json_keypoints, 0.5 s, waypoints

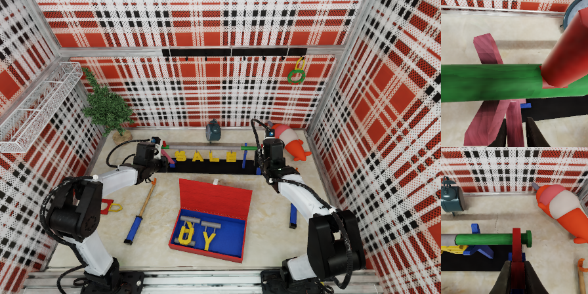R 434 -248 189, 85 -3 -53, -3 -100 0, 12. L 464 192 88, 71 -17 -69, -13 -98 11, 20. Camera -124 -61 882, 65 -1 -76, -1 -100 0
{"right": {"points": [332.2, -245.0, 253.1, 434.2, -232.2, 189.2, 433.2, -264.1, 189.1]}, "left": {"points": [379.8, 212.8, 170.4, 461.7, 172.3, 90.1, 467.1, 212.0, 85.7]}}

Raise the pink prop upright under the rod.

{"right": {"points": [332.2, -244.9, 253.1, 434.1, -235.7, 189.2, 433.3, -260.3, 189.1]}, "left": {"points": [383.4, 187.7, 189.8, 459.5, 150.1, 102.7, 468.0, 188.4, 102.4]}}
